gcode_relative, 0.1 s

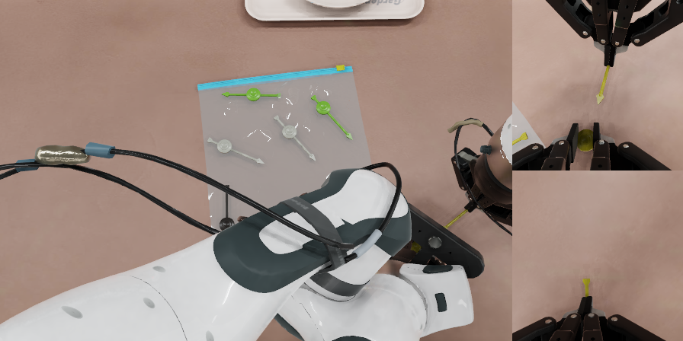R 261 -286 46, 0 0 -100, -77 -63 0, 2. L 204 -207 23, 53 -38 -76, -59 -80 -1, 20. Camera -1 0 865, 35 3 -94, 3 -100 -2

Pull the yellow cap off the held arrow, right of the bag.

T1 G91 G1 X0.0 Y0.0 Z0.0 A0.0 B0.0 C0.0 S0.3
T2 G91 G1 X0.0 Y0.0 Z0.0 A0.0 B0.0 C0.0 S0.1
